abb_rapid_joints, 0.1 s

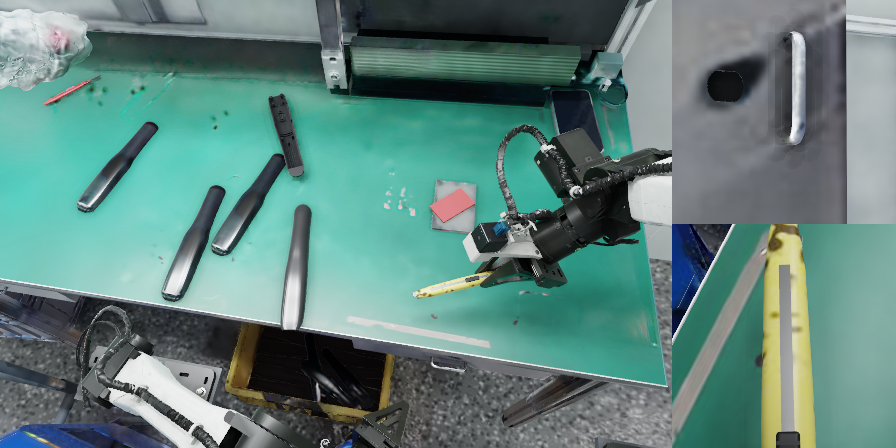R joints 30 102 61 -43 -44 -80, 217 -103 81, -28 64 -72, 92 39 -1, 14. L joints -108 157 53 52 -70 31, 44 -10 -120, 83 -49 -27, -30 1 -95, 38. Camera -83 -2 717, 48 17 -86, 19 -98 -9
T_ROB_R: MoveAbsJ [30.4,102.0,60.9,-42.8,-43.7,-80.0], vmax, fine, tool0;
T_ROB_R: g_MoveTo 14.1;
T_ROB_L: MoveAbsJ [-108.2,157.2,52.9,52.4,-69.9,31.3], vmax, fine, tool0;
T_ROB_L: g_MoveTo 37.7;

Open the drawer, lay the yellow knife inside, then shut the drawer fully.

T_ROB_R: g_MoveTo 0.0;
T_ROB_L: MoveAbsJ [-103.2,161.3,56.1,65.1,-63.8,45.8], vmax, fine, tool0;
T_ROB_L: g_MoveTo 38.0;
